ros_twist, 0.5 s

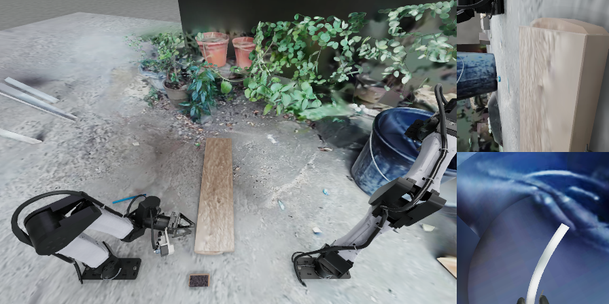R 383 -776 369, 58 -58 -57, -70 -71 1, 7. L 133 117 62, -8 -94 -34, -4 34 -94, 67. Camera -125 -29 823, 67 -1 -74, 0 -100 2

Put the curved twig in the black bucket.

right_twist: {linear: {x: -0.001, y: 0.000, z: 0.000}, angular: {x: -0.01, y: -0.01, z: 0.00}}
right_gripper: {position: 0.000}
left_twist: {linear: {x: 0.000, y: 0.000, z: 0.000}, angular: {x: 0.00, y: 0.00, z: 0.00}}
left_gripper: {position: 0.066}
